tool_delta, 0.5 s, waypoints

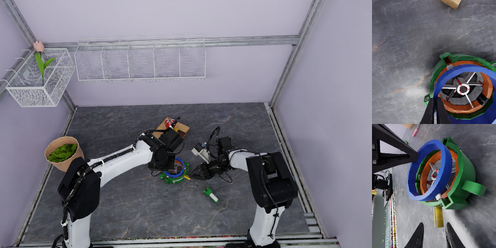R 23 838 399, -86 50 -7, 37 71 60, 29. L -99 815 429, -1 96 26, 100 2 -5, 5. Camera 888, 0 78 63, 100 1 0

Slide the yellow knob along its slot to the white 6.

R492505518500497504501 L503503500499502500495
